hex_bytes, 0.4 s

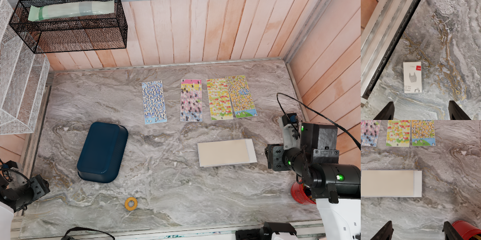R 278 633 205, -3 86 51, 100 0 6, 58. L -502 790 121, -18 92 34, 83 -4 55, 62. Camera 861, -1 90 44, 100 1 0

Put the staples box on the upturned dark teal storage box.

80280B7F67F27EC8135CC7FE7FE7FD7F97F5809545
